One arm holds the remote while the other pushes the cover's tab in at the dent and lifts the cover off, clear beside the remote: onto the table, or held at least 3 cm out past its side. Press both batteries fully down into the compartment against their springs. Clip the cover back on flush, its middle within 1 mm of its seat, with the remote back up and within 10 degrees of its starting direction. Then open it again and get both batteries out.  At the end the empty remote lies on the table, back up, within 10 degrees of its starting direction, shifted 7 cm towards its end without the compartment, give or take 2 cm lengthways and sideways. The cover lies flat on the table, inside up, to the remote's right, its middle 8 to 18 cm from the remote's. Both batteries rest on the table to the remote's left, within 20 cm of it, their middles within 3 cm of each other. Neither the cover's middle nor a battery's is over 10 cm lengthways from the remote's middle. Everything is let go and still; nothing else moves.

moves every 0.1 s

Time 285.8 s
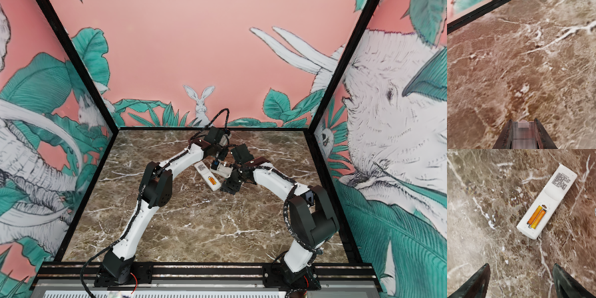C550 R497696363450584521534496594070 L498709416536578552582500443024

R504516492493500496500 L498516496497501504500
R504514492493500496500 L499507498
R503512492494500496500 L500498500
R503512492494500496500 L500495502
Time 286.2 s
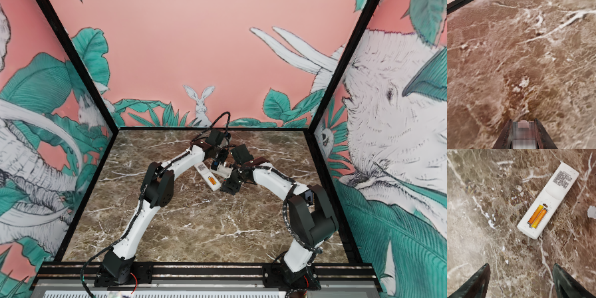C550 R497696363450584521534497594070 L498713415534580550581501442024

R504513492494500496500 L500496501
R503513492494500496500 L500497501
R503513492493500496500 L500498501
R503512492494500496500
R503512492494500496500 L500498501
R504512492494500496500
R503512492494500496500
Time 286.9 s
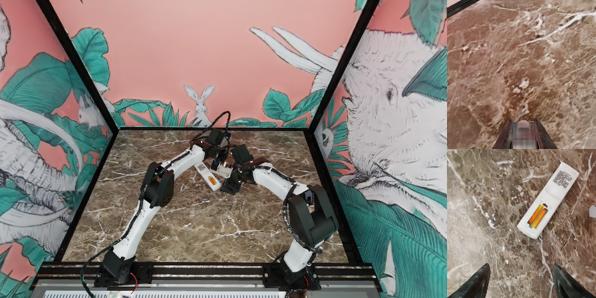C550 R497696363450584521534497594070 L498712415534579550581501442024

R503512492494500496500
R503512492494500496500
R503512492494500496500
R503512492494499496500
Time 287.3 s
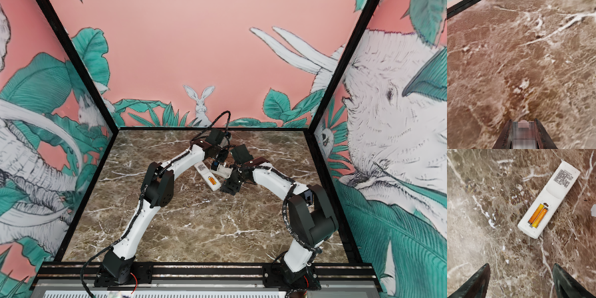C550 R497697363451585520534497594070 L498712415534580550581501442024

R503511493494500497500
R503507495496500498500
R502503497
R501502498
R501502498
R501502498 L500505500
R501502498 L499509499499500501500
R501502498 L499509499
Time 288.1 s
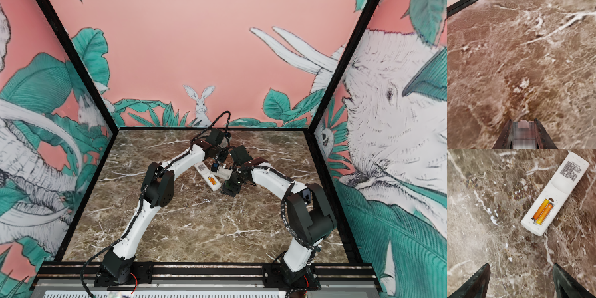C550 R497699362452586517534500594070 L498713415534580550581501442024

R501502498 L499512499
L499512498498500501500
L499512498
L499511498
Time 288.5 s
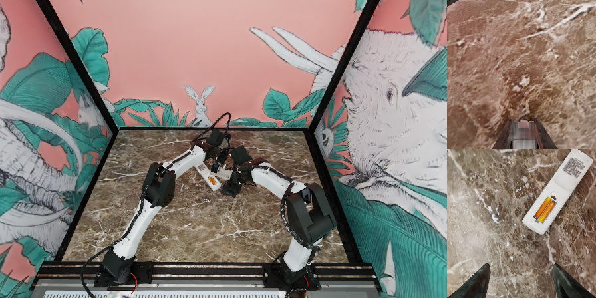C550 R498699361453587516534501594070 L497715415533581549581502442024

L499511498499500501500
L499512498
L499513498498500501500
L499512498
